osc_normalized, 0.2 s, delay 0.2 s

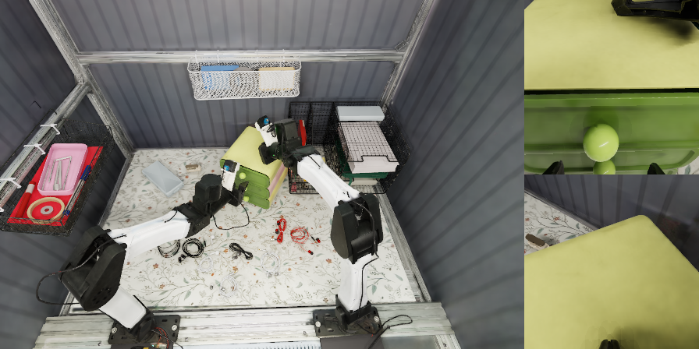R 523 -66 242, 70 47 -54, 57 -82 2, 0. L 408 19 194, 81 -47 -35, -50 -86 -1, 50. Camera -115 -48 877, 63 -2 -78, -3 -100 0

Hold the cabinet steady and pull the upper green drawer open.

[0.000, 0.000, 0.000, 0.000, 0.000, 0.000, 1.00, 0.049, -0.009, -0.017, 0.002, 0.004, 0.005, -0.12]
